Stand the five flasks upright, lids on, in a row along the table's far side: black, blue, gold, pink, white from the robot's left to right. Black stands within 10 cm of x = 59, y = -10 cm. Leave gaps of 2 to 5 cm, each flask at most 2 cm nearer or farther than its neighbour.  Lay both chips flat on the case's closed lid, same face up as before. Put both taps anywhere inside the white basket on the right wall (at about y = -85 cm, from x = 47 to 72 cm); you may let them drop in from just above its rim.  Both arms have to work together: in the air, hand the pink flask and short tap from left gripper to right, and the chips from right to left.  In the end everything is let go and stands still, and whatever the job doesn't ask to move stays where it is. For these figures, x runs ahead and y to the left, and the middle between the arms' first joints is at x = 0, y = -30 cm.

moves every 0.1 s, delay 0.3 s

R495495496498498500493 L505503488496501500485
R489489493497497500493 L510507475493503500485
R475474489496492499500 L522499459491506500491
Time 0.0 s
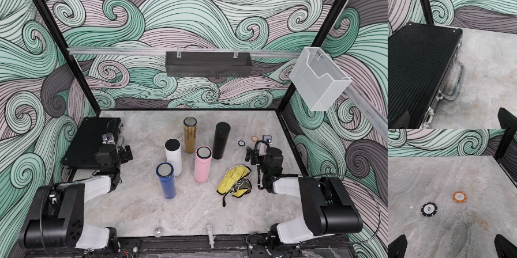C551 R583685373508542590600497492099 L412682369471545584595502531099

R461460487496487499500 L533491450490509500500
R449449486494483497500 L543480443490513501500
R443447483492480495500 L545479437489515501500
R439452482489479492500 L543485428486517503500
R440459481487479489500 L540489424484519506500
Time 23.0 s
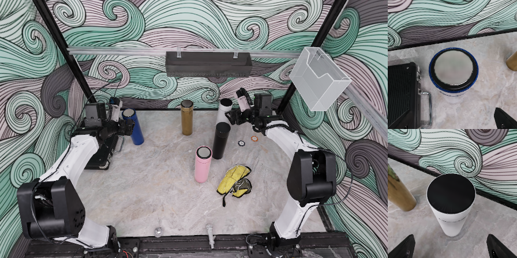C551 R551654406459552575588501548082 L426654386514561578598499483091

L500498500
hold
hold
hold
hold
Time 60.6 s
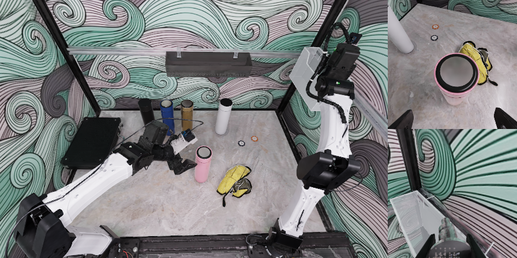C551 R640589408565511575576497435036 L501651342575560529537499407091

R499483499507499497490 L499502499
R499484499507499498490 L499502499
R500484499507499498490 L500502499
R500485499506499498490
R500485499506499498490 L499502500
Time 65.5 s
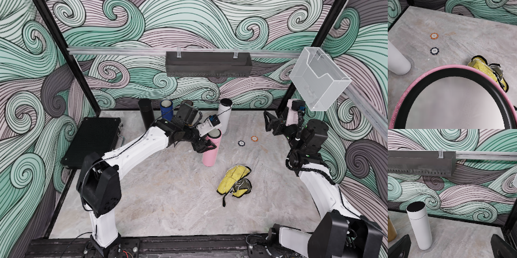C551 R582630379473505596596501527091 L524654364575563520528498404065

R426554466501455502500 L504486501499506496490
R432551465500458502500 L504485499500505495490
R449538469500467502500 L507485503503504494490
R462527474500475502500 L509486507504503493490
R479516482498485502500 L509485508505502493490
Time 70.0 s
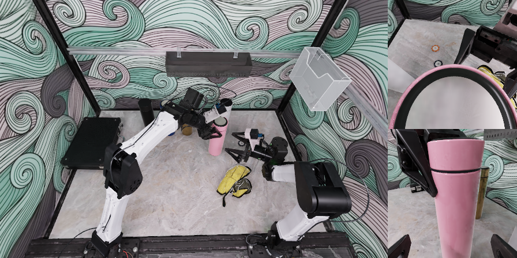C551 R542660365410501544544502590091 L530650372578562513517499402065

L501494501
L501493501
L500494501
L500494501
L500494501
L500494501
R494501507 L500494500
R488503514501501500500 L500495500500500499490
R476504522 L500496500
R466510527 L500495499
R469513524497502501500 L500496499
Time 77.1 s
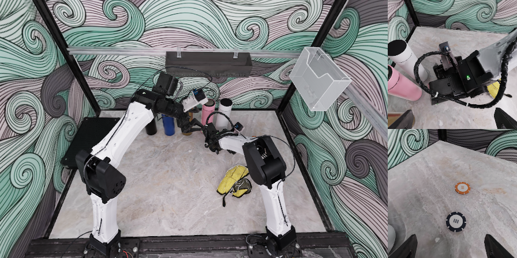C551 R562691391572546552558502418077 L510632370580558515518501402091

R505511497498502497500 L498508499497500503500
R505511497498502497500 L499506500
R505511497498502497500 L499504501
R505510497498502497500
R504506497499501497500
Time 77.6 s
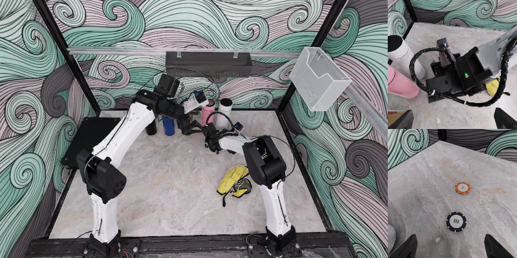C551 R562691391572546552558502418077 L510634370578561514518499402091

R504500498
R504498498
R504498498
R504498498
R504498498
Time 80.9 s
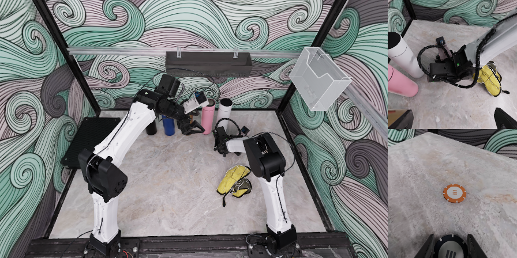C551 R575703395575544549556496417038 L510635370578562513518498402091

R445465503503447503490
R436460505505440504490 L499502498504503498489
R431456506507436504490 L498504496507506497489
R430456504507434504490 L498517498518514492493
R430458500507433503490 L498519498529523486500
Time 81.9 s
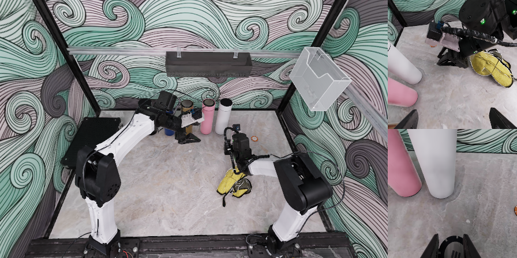C551 R550687387491551586599500511014 L509652369584554508499516401080

R500500500500500500500 L500500500500500500500
R500500500500500500500 L500500500500500500500
R506508499498505500500 L500489499496498501500
R495494500502496502500 L498495495
R492490501503496502500 L498499493
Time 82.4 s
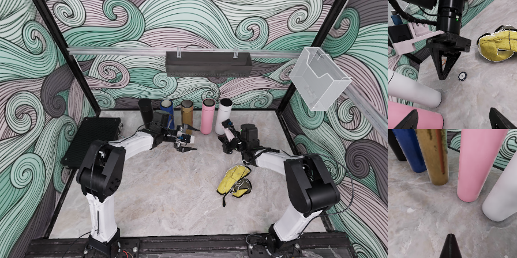C551 R537680385448551569580501559000 L508666372594533507485559421080

R494493501502497502500 L498498493
R499497501501499501500 L498498493
R501499501500500500500 L498498493
L498498493
R499498501 L498498493
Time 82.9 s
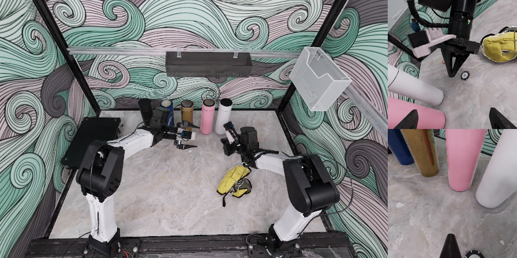C551 R539683384453554569583502556000 L508664373594533508486558420080

R498496501 L498498493
R497495501502498502500 L498498493
R497495501502498502500 L498498493
R496494501502498502500 L498498493
R496494501502498502500 L499498493
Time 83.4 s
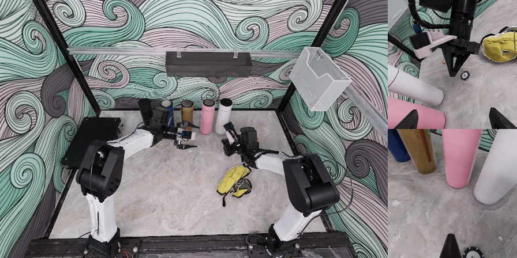C551 R540685384455556569584501554000 L508664373594533508486558420080

R496494501502498502500 L499497493
R496495501502498502500 L499494495
R496494501502498502500 L499492496
R495494501502498502500 L499492496
R495494501502497502500 L500492496
R495494501502497502500 L500492496
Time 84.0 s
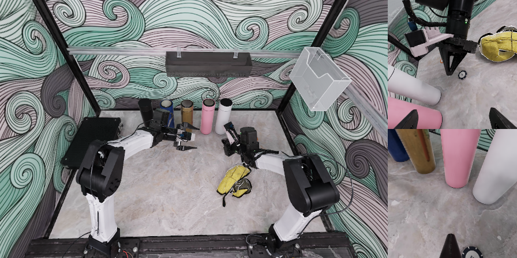C551 R540685384456556570585501553000 L508666373594534507485557419080

R495494501502497503500 L500492496
R495494501502497503500 L499494498
R495494501502497503500 L499498500500500500500
R495494501502497503500 L499500501
R494494501502497503500
R494494501502497502500
R495494501502498502500
R495494501503498502500
R495494501503498502500
R496494501502498502500
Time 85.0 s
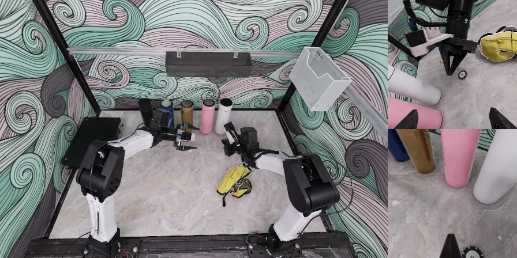C551 R540685384455556569584501554000 L508666373594534507485557419080

R496495501502498502500
R496495500502498502500
R496495501502498502500
R496495501502498502500
R496495501502498502500
R496495501502498501500
R496495501
R497496501
R497496501
R497496501
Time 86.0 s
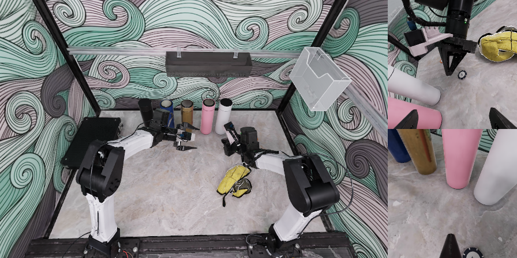C551 R540684384454556569584501554000 L508666373594534507485557419080

R497496501
R497496501
R497496501
R498497501
R498498500
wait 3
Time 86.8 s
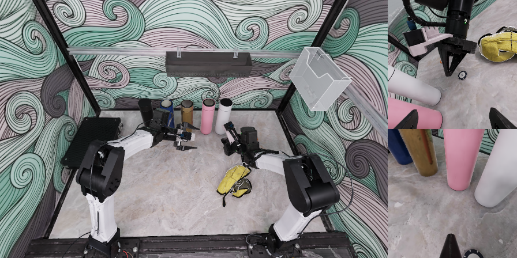C551 R540684384453555570584501555000 L508665373594534507485557419080

R503504497497495499540
R506509494494491498540
R516512495494477496540
R523514495494466495537
R528516491497455498529
R525518482498448501512
R518520472499448506500
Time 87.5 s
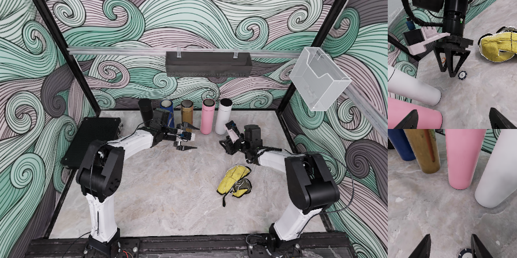C551 R543684386447556564577501563055 L508665373594534507485557419080

R512520465498451510500
R507517459497460514500
R506512458495467516500
R502505460494476515500
R498499466493483514500
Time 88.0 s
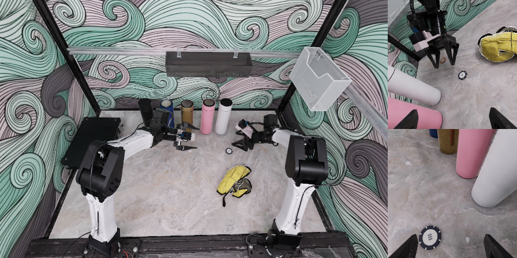C551 R558690391423556532536497593075 L508665373594534507485557419080

R494494471493490511500
R493492478494494508500
R495494486496497506500
R496496492498498504500
R497497494497499504500
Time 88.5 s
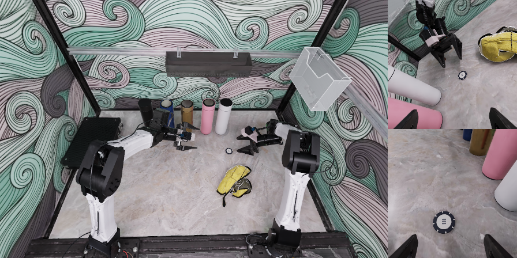C551 R561694385413547511512499599075 L508665373594534507485557419080

R497497493496500504500
R497497493496500504500
R497498492495500504500
R497498491494500504500
R497497491494500505500
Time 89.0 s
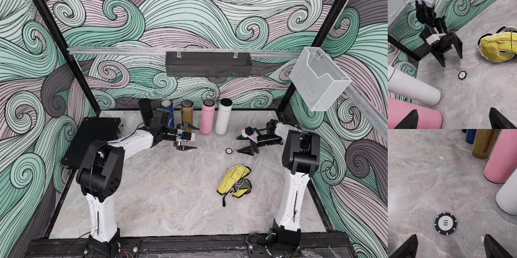C551 R561694384412547511510495599075 L508665373594534507485557419080

R497497491494500505500
R496497491494500505500
R497498491494500504500
R497498491494500504500
R497498491494500504500
R497498491494500504500
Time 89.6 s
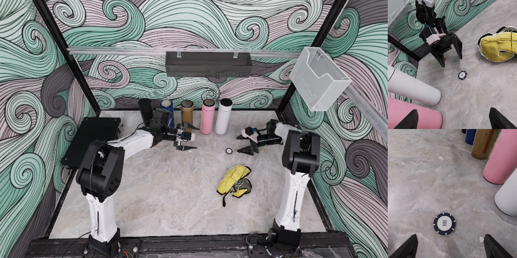C551 R561694385412546511510494599075 L508665373594534507485557419080

R497498491494500504500
R491507489493500505500
R484516488492500505500
R475527487491500505500
R469534489490501504500
R468530492492500504500
R473524495493501503500
R483515499495501503500
R488511498495502503500
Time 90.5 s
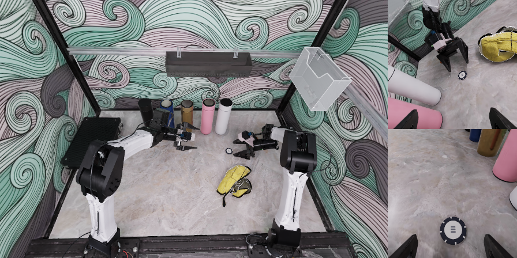C551 R555700381411544509510500600075 L508666373594534507485557419080

R492514494493501501500
R494519489491501499500
R496523486490500497460
R498528483489500495460
R498528483489499495460
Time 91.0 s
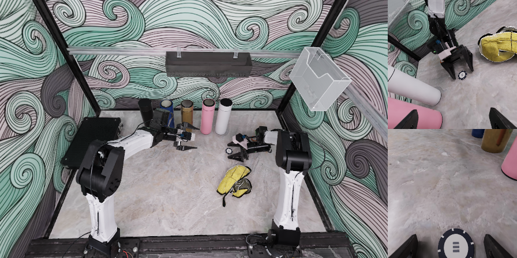C551 R550705382410543509511501599075 L508666373594534507485557419080

R499528483489499494462
R499528484490499494463
R499528484490499493463
R498498492494499496463
R497469500498499499490
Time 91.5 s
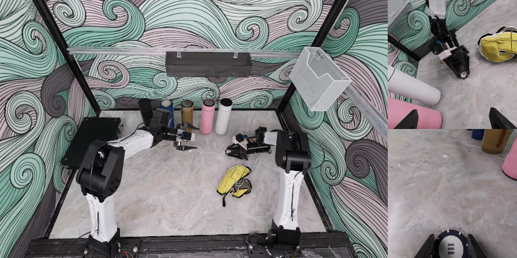C551 R550705381409541509511503599038 L508666373594534507485557419080

R489464497499499499490 L497507497502501499500
R481461495 L494514494505503497500
R458456486500498498490 L487519493516506493500
R440456480499497497490 L481521495525508488500
R426452479498498497490 L475517499537510485500
R423449482499499497490 L473511501547510482500
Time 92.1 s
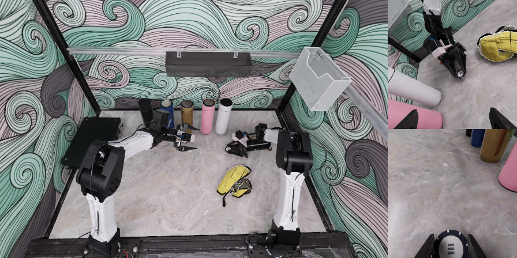C551 R547698381409541508510502599038 L508667371594533506485560421080

R428450485499503497490 L475503499553510483500
R433454487498506497490 L476499497555509484500
R451465493498508497490 L482494496549506487500
R467473499498510497490 L486492495542504489500
R486485503498509498490 L497487499532502492500
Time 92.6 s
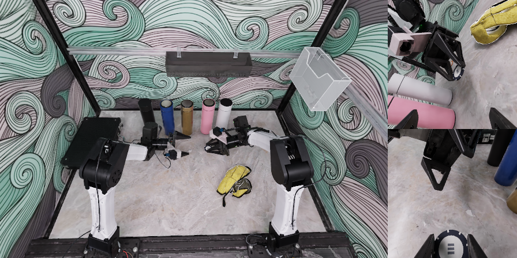C551 R517681371410543500501502600038 L498677371599515506490588453080

R498491505499508498490 L506484504524500494500
R499492508502505499490 L519490506512498498500
R497490512505504500490 L530497507503497500500
R497489511506503500490 L532502505499496501500
R497490510505503500490 L527507506496495501500
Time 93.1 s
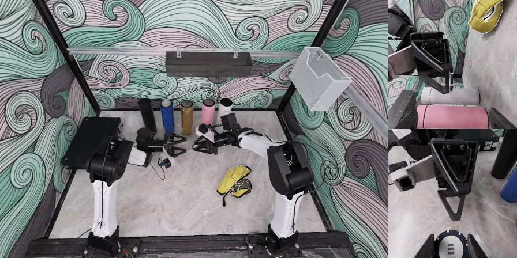C551 R505675369410545502505505600038 L495676371600502505498600493080

R498492508504502500490 L513507508497494501500
R498493507503502500490 L504504509498494501500
R499493507503502499490 L501499505500496500500
R498494506503502499490 L500496501503499499500
R499495505502502499490 L500495501503499499500
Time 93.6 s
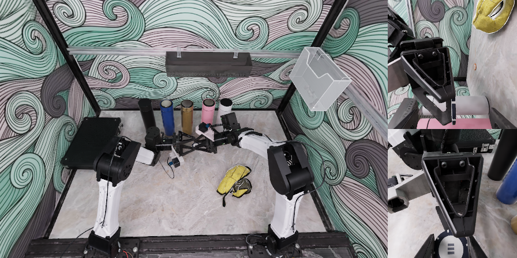C551 R505674370410544504506503600038 L505675372600502504499600497080

R499496505502502499490 L500496502502498499500
R499497505502502499490 L500497502
R499496504502502499490 L500498502
R499497504502502499490 L500498502
R499496505502502499490 L500498502
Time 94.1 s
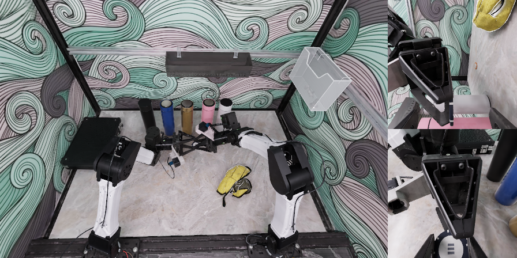C551 R505673370410544504506503600038 L505674372600501504499600499080

R499496505502502499490 L500498502
R499496505502502499490
R499496505502502499490
R499497505502502499490
R500497504
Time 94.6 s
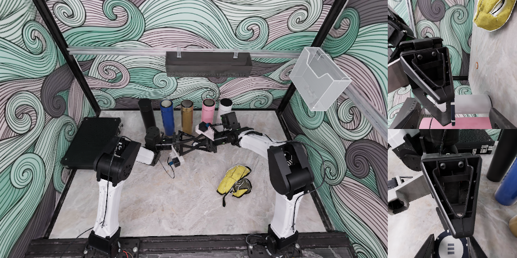C551 R505673370410544504506503600038 L505674372600501504499600500080

R500497503
R500497503
R500497502
R500497502
R499497502
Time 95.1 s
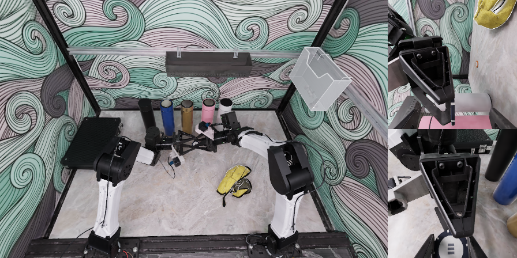C551 R505673371410544506507502600038 L505674373600501506499600499080

R499497502
R499497502
R500497502
R500497502
R500497502
R500497502 L501499499501501500460
R500498501 L501499499501501500460
R500497501 L500499499501500500460
R500497501 L500499500501500500460
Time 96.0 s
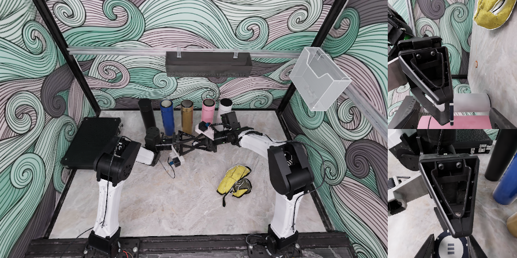C551 R505673371411544506507502600038 L505674372600501506499600498071

R500498501 L500499500501500500469
R500498500 L500498500501500500492
R499496501
R499496501
R500496501501500500521
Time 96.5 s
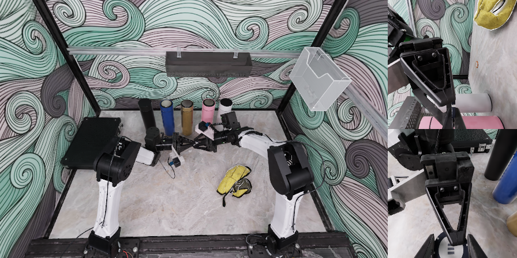C551 R505673371411545506508502600038 L505674372600501506499600499003

R501496499501500500521
R510489496500500500519 L491499497
R519482492 L481497494
R531486491499503499500 L460501500497492503498
R542489492499507498500 L441505509494484505498
R557500503501520498518 L422507519493473508498
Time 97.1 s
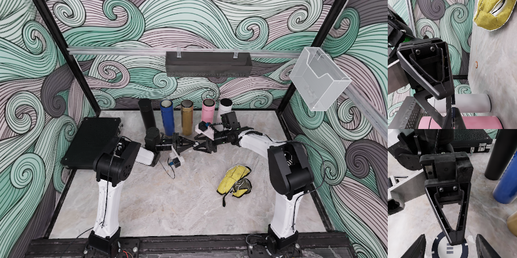C551 R505673371411545506508503600057 L505674371600501506499600498003

R568512513502532498518 L414509524493466510498
R579519525503544498510 L412511526493462511498
R585517536504551497500 L412513527492460513498
R589514541506555498500 L410515527490459513498
R592512542506558499500 L408516526489458514498
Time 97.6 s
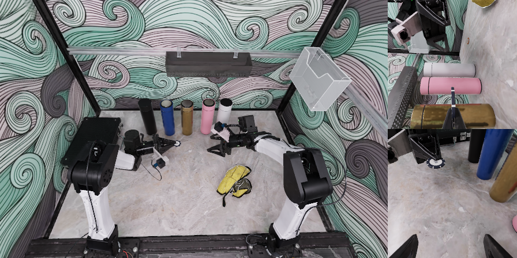C551 R525675372416548524530505595075 L479674374594509533494599489003

R594518539506560500500 L405510528489457513498
R597522537506562500500 L404506530489457513498
R597522533508562501500 L402507528487457512498
R598523528508561501500 L400507526486457511498
R581509522510550501500 L398514523483457510498
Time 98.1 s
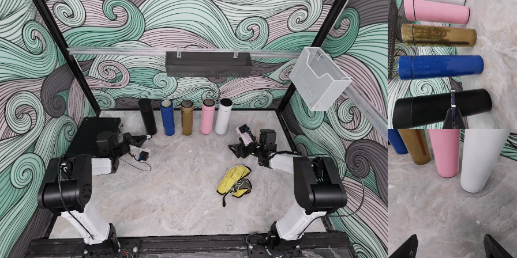C551 R558687384452553570583503555075 L444675383562527574490596474003

R565494520512540500500 L398522519480456508498
R541486513511525499500 L404524516480458505498
R525486509509515499500 L409529513480460502498
R512488507506507499500 L429532506483469500498
R505492506504502499500 L447529502487476500498
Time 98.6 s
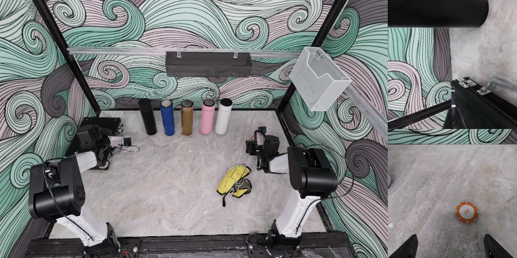C551 R586697393501550586600501499075 L407676391512546588497589454003

R503494505503501499500 L469530499492486500498
R503496503 L483531499497492500498
R504498502 L488521500500495500514
R504498502 L491512501502497500512
R504498502 L492500500503498500508
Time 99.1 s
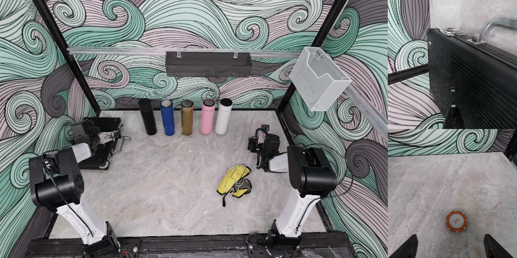C551 R588694395506546588600501493075 L387684393484560578512580441003

R504497502 L493493498504498500500
R504497502 L495493491503498500500
R504497502 L497489486504499500500
R503497502 L499486479502499500500
R503497502 L501486474500500499500
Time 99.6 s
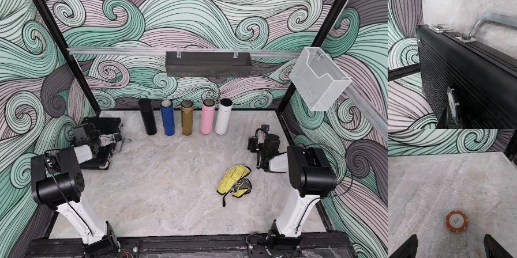C551 R588694395506547588600501493075 L387688391483561577513579441014

R503497502 L500485479
R503497502 L500486484
R503497502 L500477485
R503497502 L501469481
R503496502 L500466483500501499500
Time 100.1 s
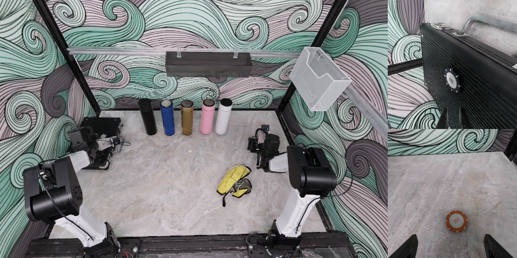C551 R588694395506547588600501493075 L388682383481560578514580441014

R503497501 L499469489501501500500
R503497501 L498483497
R503498501 L497492502
R503499500 L495497507502501500500
R503499500 L493497512504501501500
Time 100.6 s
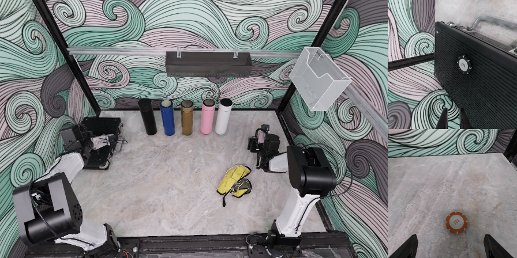C551 R588694395506546589600501493075 L389671376481560578515580442014

R503499500 L492496513504501501500
R503499500 L493497512504501501500
R503500500 L493497511503501501500
R502499500 L494495510503501501500
R502499500 L494496510503501501500
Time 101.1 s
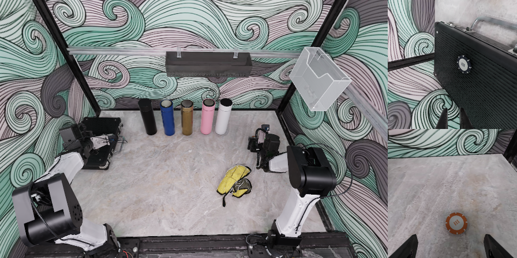C551 R588694395506545589600501493075 L389671376481560578515580442014

L494496510503501501500
L494496510503501501500
L494496509503501501500
L494496509
L495496508
L495496507
L495496507
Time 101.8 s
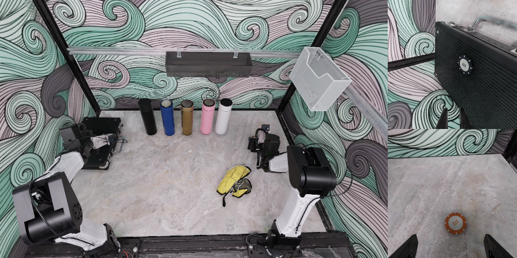C551 R589694395507545589600500492075 L389671377481560578515580442014

L495496506
L495497506
L495496506
L496496506
L496496506
L496496506
L496496506
L496497506
L497497505
L498499503
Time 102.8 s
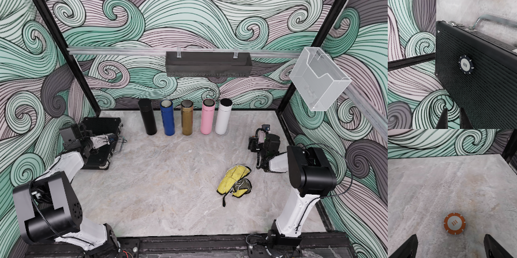C551 R589694395507545589600500492075 L389671378481559578514581443014

L499499502
L499499502
L499499502
L499499502
L499499502
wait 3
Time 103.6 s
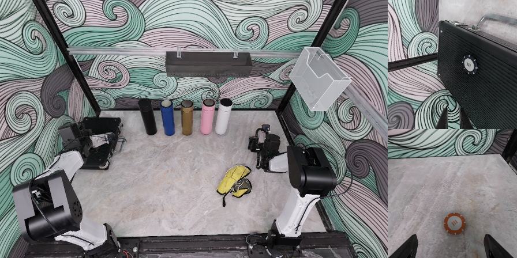C551 R589694395507545589600500492075 L388670379481558579514581444014

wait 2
R501506506
R502511512
R504521522
R506530528
R506529525
R504524520500498500500
R502515513
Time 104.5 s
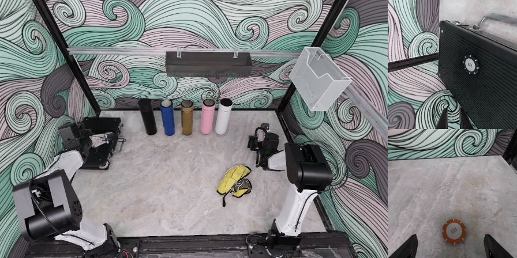C551 R590696400507544589600500492075 L388670379481558579513582444014

R500511510
R497520499495498501500
R495531490491498502500
R494542482486498503460
R493552476483498503460
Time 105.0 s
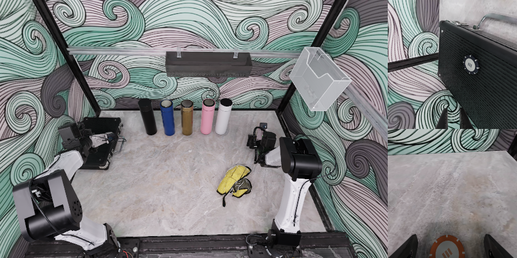C551 R593703407508544589600499491075 L388670379481558579513582444014

R494547477484499503460
R496547477483500502462
R496546477483500502463
R496546477484500502463
R498512489491500501463
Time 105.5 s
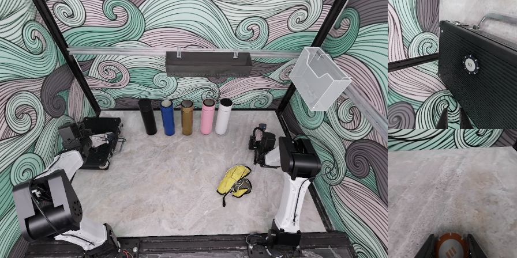C551 R592705407506545589600501493038 L388670379481558579513582444014

R499478500499500500490
R492477493497496501490
R484477487497492501490
R461477479497480501490 L510501496501504500540
R439484471495469501490 L520502493503508499540
R418486465494458501490 L545504492507519498540
